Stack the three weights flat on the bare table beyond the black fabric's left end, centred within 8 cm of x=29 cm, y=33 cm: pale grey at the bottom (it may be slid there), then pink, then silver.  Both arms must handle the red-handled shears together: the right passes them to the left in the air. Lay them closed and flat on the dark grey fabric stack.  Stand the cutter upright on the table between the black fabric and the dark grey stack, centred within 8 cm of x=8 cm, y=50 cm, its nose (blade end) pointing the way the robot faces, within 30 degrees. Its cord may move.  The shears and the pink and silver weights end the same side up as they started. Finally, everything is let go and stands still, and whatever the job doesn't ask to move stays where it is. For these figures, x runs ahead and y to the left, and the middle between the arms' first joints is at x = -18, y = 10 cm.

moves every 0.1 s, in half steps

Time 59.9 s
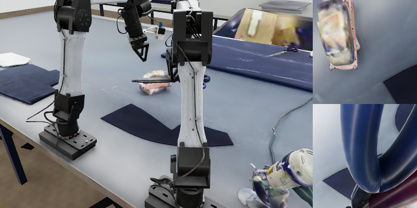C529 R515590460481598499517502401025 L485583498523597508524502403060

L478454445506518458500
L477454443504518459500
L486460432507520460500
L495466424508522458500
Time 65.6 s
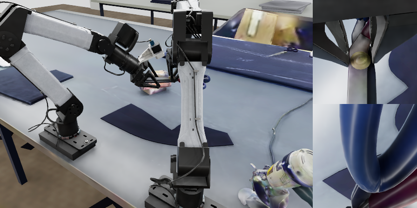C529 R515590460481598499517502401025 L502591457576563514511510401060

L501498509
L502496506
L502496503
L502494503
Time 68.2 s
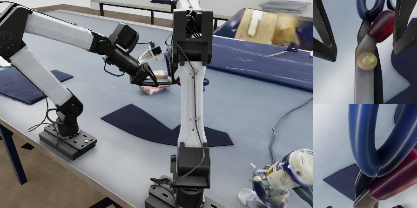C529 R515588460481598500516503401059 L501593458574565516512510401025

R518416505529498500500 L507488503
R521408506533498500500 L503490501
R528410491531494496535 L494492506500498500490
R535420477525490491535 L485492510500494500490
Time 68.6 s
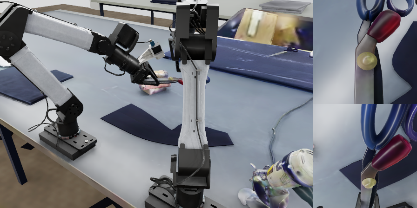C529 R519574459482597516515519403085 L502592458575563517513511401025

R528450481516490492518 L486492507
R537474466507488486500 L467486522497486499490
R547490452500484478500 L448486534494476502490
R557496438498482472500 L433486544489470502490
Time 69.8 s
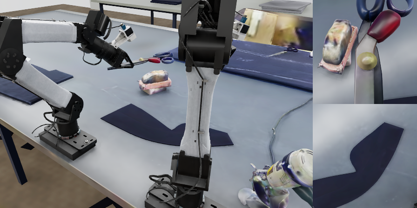C529 R543562430510598517539512409094 L475583480562562547557505418025

R565496431491472475500 L434482531489472495490
R565496431490472478500 L431490526492472496490
R563496432490472481500 L429496523493472497490
R560498431491470482500 L426500522495472496490
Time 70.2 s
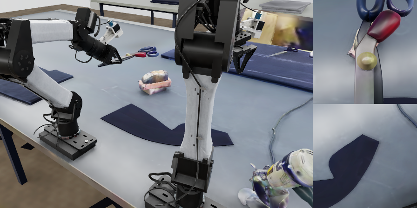C529 R553560418518597516548505412094 L462582487553562558572503431025

R551506428494470487500 L423506522495472496490
R544512425497468492500 L425514521495472496490
R537512430502468496500 L428520519494474499490
R530514437506468501500 L428524519494474499490
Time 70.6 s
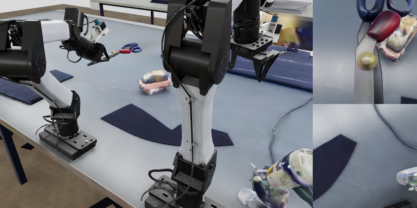C529 R560560403520597515554502416094 L449582492541561567585502447025

R525520440506466506500 L428524521496474498490
R521524441506466508500 L426524525498474497490
R519526442508464509500 L427526527499472498490
R518524440510462508500 L428526529499472498490
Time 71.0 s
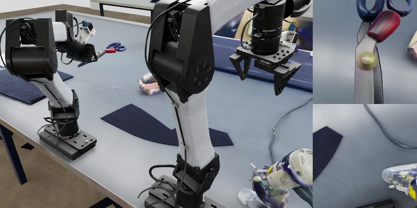C529 R565562389516597518560505420094 L436584497529561574593501463025

R515524440512462507500 L429524530499472498490
R514522438513460501500 L421522533499468498490
R512524439512458497500 L415522535499466498490
R514522441513458494500 L412524534500464500490
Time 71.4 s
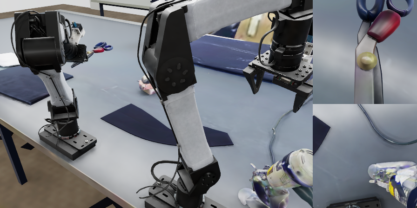C529 R568564377514597522565508424094 L426586501519560578597500476025

R515522440511458491500 L411524532500464500490
R520522439507458488500 L411524532500464500490
R520524439506458487500 L410522531500464500490
R521524438502460489500 L409524529499466503490
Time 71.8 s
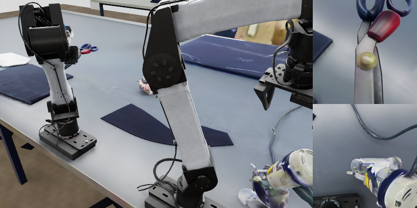C529 R571566363516596524572505431094 L413589506506561579600499494025

R525526436498462494500 L405524527499466503490
R529528435497462495500 L404520525502468503490
R528526441496466498500 L401518527503468505490
R526520442493468497500 L399512528506468506490
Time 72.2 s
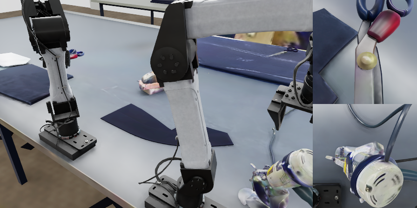C529 R574570350514596523580502440094 L399597509492563577599498512025

R527514444493472497500 L400508530506470506490
R524510460493478497500 L398504531507470507490
R516510477496482498500 L395500533508468509490
R511508491499486498500 L397502532508468509490
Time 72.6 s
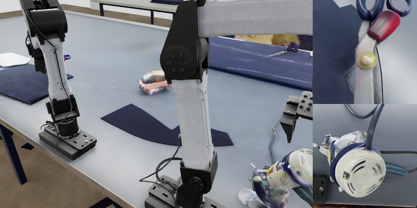C529 R576571344514597520584499446094 L386602513481563575597498526025

R509508496500490500500 L394504529506468508490
R509506499502492499500 L392506528506468508490
R509508499 L392506526506468508490
R509506499 L396506523506468508490
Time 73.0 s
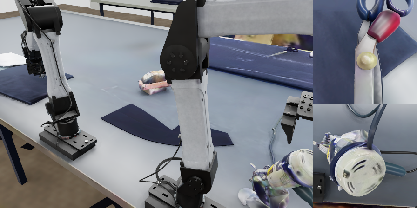C529 R576571343514597520586498449094 L372606517471563572592498539025

R510506501 L405506520504470507490
R509506499 L416502517503472508490
R507504500 L426500515503476508490
R504502502 L436498511503480508490
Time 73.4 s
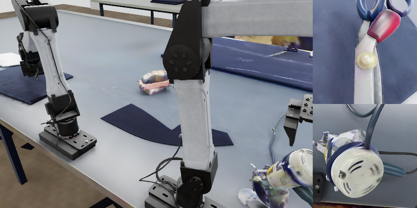C529 R577572343513597520587499450094 L364608520463563569588499548025

R502500503 L449496507503484508490
R501500504 L455496504502486506490
R501500504 L458496502502486506490
L457496504502486506490
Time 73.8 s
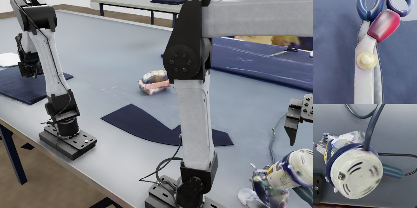C529 R577572343514597521587498450094 L359609521460562567585499552025

L456498503500486507490
L456498503500486507490
L456498503500486507490
L460496500500488507490
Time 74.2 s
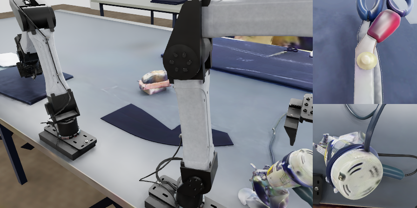C529 R577572343514597521587498450094 L357610522458562566584499554025

L464494500502490506490
L470494498501490504490
L473494499501492504490
L474494500499492506490
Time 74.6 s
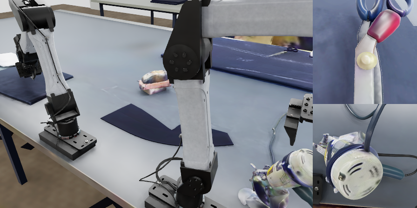C529 R577572343514597521587498450094 L355610522457562566583499556025

L476494499499494506490
L479496497499494506490
L487498494498496504490
L493500497
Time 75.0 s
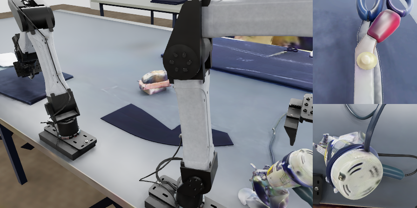C529 R577572343514597521587498450094 L353609521454561564581500558025

hold
hold
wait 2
R498506501501502504500 L503508501
R498510501500502507500 L503514501
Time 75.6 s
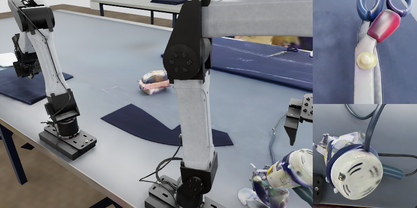C529 R577572343514597521587498450094 L352609521453561564581501558025

R501520504502502513500 L501530502
R504530509502500518500 L503544501
R506540513502500521500 L503556498
R505542511502500521500 L507564496
